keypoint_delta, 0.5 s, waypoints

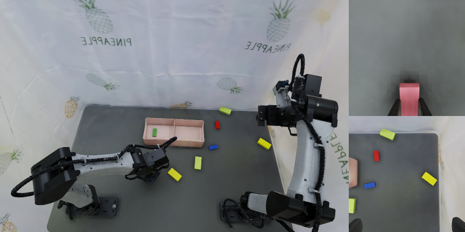R 355 626 379, 1 90 44, 100 0 -4, 94. L -95 901 254, 7 99 12, 80 1 -59, 18. Camera 926, 1 85 52, 100 -2 0

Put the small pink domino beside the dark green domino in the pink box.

R500500500 L503487501487500512516500491
